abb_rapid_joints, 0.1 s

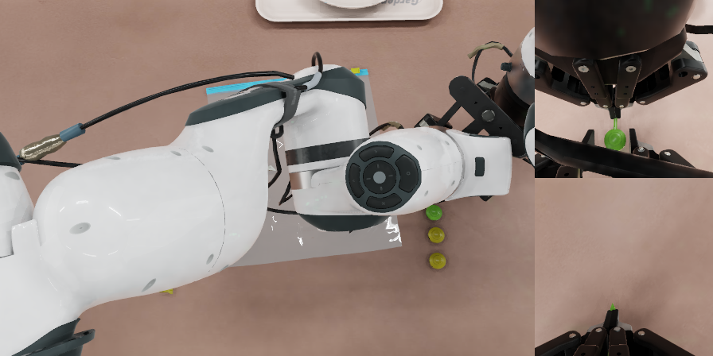R joints 20 10 11 -150 -3 159 85, 373 -295 48, 0 0 -100, -78 -63 0, 2. L joints -81 61 17 -80 11 177 -36, 352 -264 46, 41 -51 -76, -78 -63 0, 40. Camera -1 0 865, 35 3 -94, 3 -100 -2
T_ROB_R: MoveAbsJ [20.0,9.5,10.8,-149.6,-3.3,159.4,85.3], vmax, fine, tool0;
T_ROB_R: g_MoveTo 2.0;
T_ROB_L: MoveAbsJ [-80.5,60.8,16.9,-80.4,10.7,176.7,-35.5], vmax, fine, tool0;
T_ROB_L: g_MoveTo 39.7;

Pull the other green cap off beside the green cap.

T_ROB_R: MoveAbsJ [20.0,10.4,10.8,-149.0,-3.3,159.5,85.3], vmax, fine, tool0;
T_ROB_R: g_MoveTo 0.1;
T_ROB_L: MoveAbsJ [-80.6,61.1,17.1,-79.5,10.6,176.1,-35.4], vmax, fine, tool0;
T_ROB_L: g_MoveTo 39.4;
